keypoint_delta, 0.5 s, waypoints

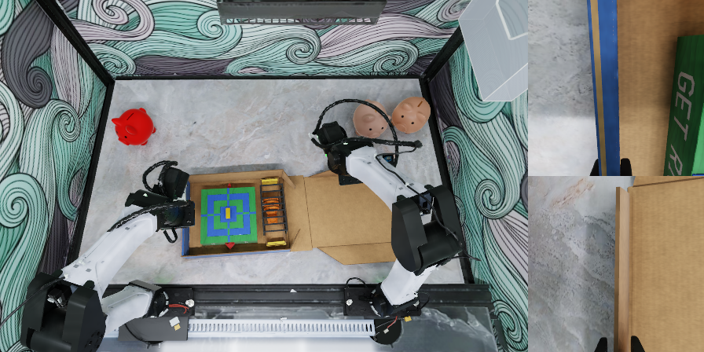R 275 833 333, 49 84 24, 8 24 -97, 13. L -232 843 188, -2 99 13, 100 1 7, 9. Camera 893, 0 94 35, 100 0 0

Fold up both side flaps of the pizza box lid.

R501457516498511481500503455 L501500501493499501511500502
